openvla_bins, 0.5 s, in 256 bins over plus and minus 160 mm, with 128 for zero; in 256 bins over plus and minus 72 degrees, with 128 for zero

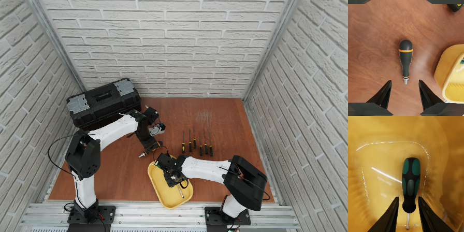R 3 317 841, -8 49 87, 89 -36 29, 38. L -137 149 898, 7 57 82, 58 65 -50, 55. Camera 888, 1 -62 -79

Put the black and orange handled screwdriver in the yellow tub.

170 83 87 128 127 128 105 126 155 156 125 126 129 155
